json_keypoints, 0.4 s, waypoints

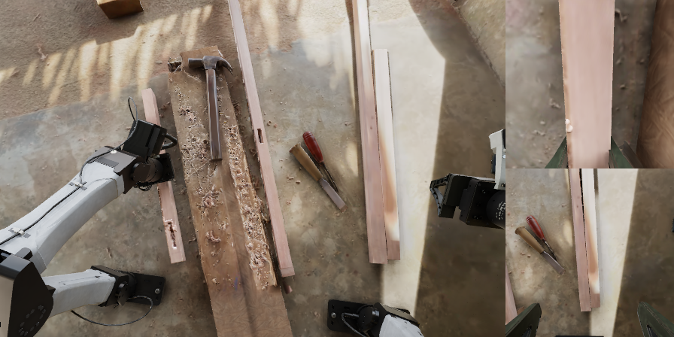R 278 -353 307, 46 1 -89, 1 -100 -1, 92. L 303 267 51, 21 9 -97, 37 -93 -1, 30. Camera 148 -13 771, 26 5 -96, 12 -99 -1
{"right": {"points": [223.0, -354.9, 413.3, 277.6, -297.1, 307.3, 278.3, -409.3, 305.8]}, "left": {"points": [277.8, 256.4, 167.7, 312.6, 243.8, 50.8, 294.2, 290.6, 51.1]}}

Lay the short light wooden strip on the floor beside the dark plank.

{"right": {"points": [223.0, -354.9, 413.3, 277.6, -297.1, 307.4, 278.3, -409.2, 305.9]}, "left": {"points": [284.0, 260.2, 156.3, 315.1, 263.6, 40.0, 307.9, 282.2, 40.3]}}
